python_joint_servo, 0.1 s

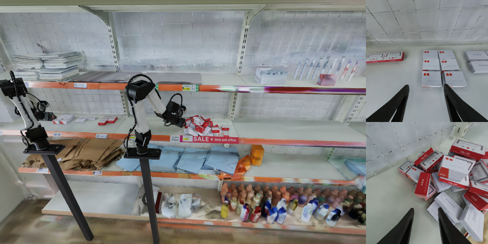R joints -36 88 27 22 0 1, 299 -527 61, 63 -46 -63, -59 -81 -1, 45. L joints 47 92 30 20 36 30, 315 500 70, 84 4 -54, 2 -100 -3, 64. Camera -758 -599 666, 87 6 -49, 7 -100 0
right.servo_j([-0.629, 1.533, 0.465, 0.389, -0.005, 0.010])
right.gripper.move(0.045)
left.servo_j([0.818, 1.598, 0.526, 0.345, 0.629, 0.520])
left.gripper.move(0.064)

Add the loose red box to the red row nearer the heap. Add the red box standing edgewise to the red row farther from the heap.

right.servo_j([-0.629, 1.530, 0.461, 0.395, -0.004, 0.009])
right.gripper.move(0.044)
left.servo_j([0.844, 1.543, 0.509, 0.229, 0.676, 0.570])
left.gripper.move(0.074)
